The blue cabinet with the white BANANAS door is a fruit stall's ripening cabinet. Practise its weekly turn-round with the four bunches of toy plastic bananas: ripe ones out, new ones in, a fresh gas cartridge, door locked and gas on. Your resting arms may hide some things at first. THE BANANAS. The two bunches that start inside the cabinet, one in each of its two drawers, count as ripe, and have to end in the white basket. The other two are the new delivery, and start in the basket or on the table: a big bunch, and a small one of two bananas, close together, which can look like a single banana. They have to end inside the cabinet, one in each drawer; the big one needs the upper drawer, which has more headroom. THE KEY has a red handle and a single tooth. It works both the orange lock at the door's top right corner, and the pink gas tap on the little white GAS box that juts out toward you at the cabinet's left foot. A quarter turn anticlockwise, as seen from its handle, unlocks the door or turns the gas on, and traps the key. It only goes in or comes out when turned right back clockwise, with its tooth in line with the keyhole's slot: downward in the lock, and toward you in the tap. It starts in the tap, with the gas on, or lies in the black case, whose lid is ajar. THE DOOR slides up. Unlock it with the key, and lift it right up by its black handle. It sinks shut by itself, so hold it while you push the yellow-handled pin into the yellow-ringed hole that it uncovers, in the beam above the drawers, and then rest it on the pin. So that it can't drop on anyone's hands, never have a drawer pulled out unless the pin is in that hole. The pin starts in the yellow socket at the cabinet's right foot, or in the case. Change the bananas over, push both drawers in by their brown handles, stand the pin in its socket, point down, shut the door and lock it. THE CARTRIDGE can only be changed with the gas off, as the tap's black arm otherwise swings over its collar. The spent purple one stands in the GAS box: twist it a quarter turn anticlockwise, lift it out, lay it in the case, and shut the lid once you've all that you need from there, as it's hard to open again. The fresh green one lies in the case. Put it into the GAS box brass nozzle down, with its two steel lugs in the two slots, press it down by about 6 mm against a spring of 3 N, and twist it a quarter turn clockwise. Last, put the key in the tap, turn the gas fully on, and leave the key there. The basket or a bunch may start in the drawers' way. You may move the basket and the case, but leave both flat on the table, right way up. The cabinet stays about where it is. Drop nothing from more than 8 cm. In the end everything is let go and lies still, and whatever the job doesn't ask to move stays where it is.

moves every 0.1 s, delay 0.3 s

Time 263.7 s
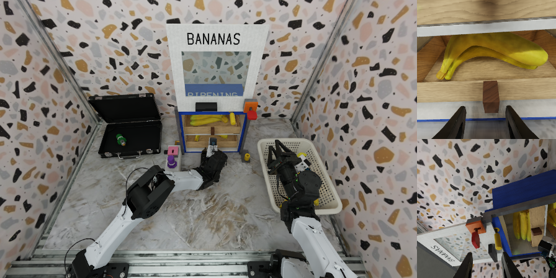C550 R557626361483490598466594503035 L504692397497531595600504502057

R479485512503499505500 L492484472498499500500
R476484513503498505500 L486482472501499500500
R466486516503495506500 L480478466503499501500
R477487512502497505500 L489475476505499499500
R484487511502499505500 L493467478507499497500
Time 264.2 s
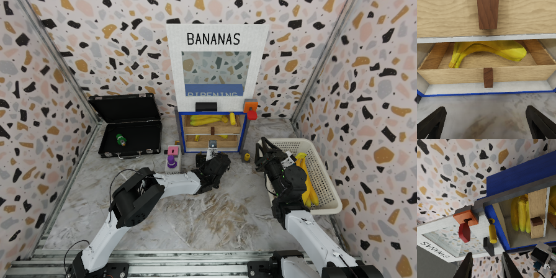C550 R545626364476491597464593500035 L503686383499538592600502500094

R488485510503500504500 L490466477507499497500
R484487512502499504500 L483467470507499498500
R488490510502499504500 L490471478507499498500
R488490510502499504500 L491468479507499497500
R487489511502498504500 L490468478507499498500
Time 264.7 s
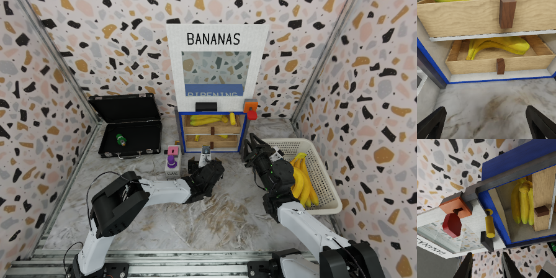C550 R535625368471489595462592499035 L496679372499538593600504499094

R482488512502497504500 L484468471507499500500
R487488510502498504500 L489471479507499499500
R491490510501499504500 L492466482507499499500
R495491512501500503500 L491464484507499500500
R494491515 L488460480508500501500
